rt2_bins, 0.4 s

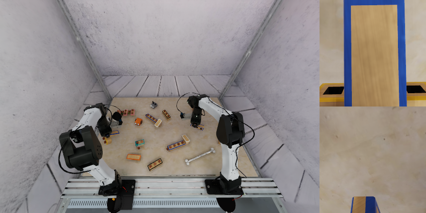R 371 -207 86, -16 -10 -98, 93 -36 -11, 21. L 284 426 107, -11 12 -99, -81 -58 2, 31. Camera -43 62 784, 65 0 -76, 0 -100 0

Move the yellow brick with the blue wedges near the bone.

0 123 148 138 145 143 110 255 124 95 142 118 122 149 255
